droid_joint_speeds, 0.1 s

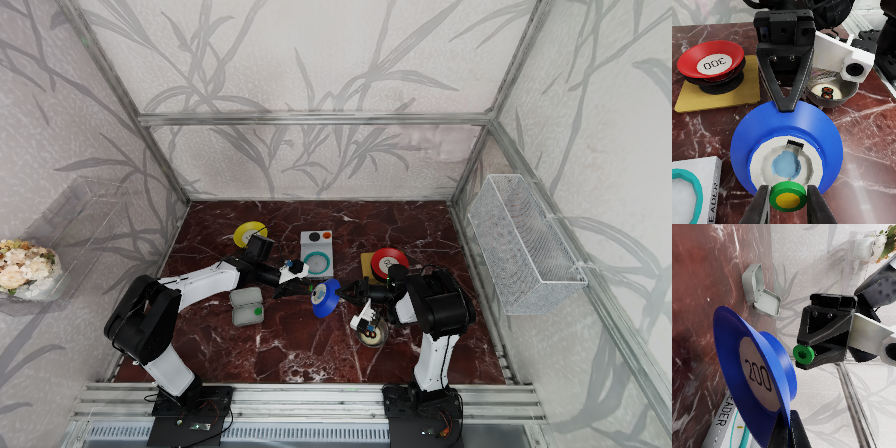R joints 12 109 25 67 -73 -105, 273 -86 102, 9 99 -8, 3 8 100, 3. L joints -27 100 57 -13 55 50, 279 11 117, -9 -87 -48, -100 9 1, 23. Camera -107 -85 905, 63 1 -78, 1 -100 -1

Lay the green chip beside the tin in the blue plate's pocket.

[0.00, 0.00, 0.00, 0.00, 0.00, 0.00, 1.00, -0.10, 0.14, -0.03, 0.27, -0.08, -0.16, 0.80]
